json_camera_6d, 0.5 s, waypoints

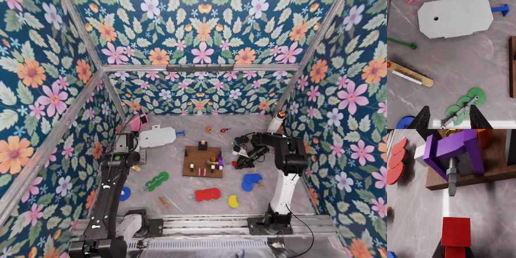R 254 220 921, -72 63 30, 4 -39 92, 15. L -258 130 763, -2 9 100, 100 -1 2, 45. Camera 883, 0 -64 -77
{"right": {"position": [0.254, 0.220, 0.921], "rotation": [-0.693, -0.673, -0.260, 0.037, -0.393, 0.919], "gripper": 0.015}, "left": {"position": [-0.258, 0.130, 0.763], "rotation": [-0.015, -0.996, 0.086, 1.000, -0.014, 0.018], "gripper": 0.045}}

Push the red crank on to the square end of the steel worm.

{"right": {"position": [0.237, 0.222, 0.918], "rotation": [-0.687, -0.685, -0.241, 0.041, -0.367, 0.929], "gripper": 0.000}, "left": {"position": [-0.259, 0.130, 0.763], "rotation": [-0.016, -0.996, 0.084, 1.000, -0.014, 0.019], "gripper": 0.045}}
